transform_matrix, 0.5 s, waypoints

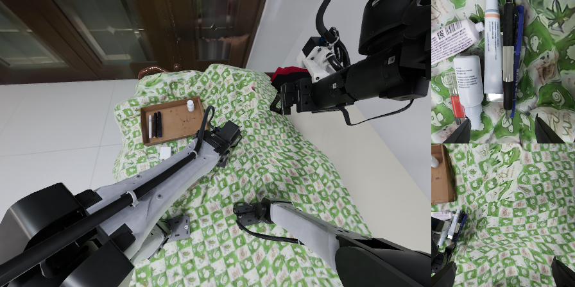R 278 -233 326, 46 1 -89, 0 -100 -1, 92. L 235 -27 67, 21 -5 -98, -32 -95 -2, 60. Camera 89 17 568, 39 -13 -91, -15 -99 7
right matrix: 0.889 0.004 0.459 0.278 -0.001 -1.000 0.011 -0.233 0.459 -0.010 -0.888 0.326; gripper: 0.092
left matrix: 0.926 -0.315 0.206 0.235 -0.312 -0.949 -0.052 -0.027 0.211 -0.016 -0.977 0.067; gripper: 0.060

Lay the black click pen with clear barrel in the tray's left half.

right matrix: 0.888 0.004 0.460 0.278 -0.001 -1.000 0.011 -0.233 0.460 -0.010 -0.888 0.326
left matrix: 0.923 -0.318 0.216 0.234 -0.318 -0.947 -0.038 -0.031 0.216 -0.034 -0.976 0.052; gripper: 0.061
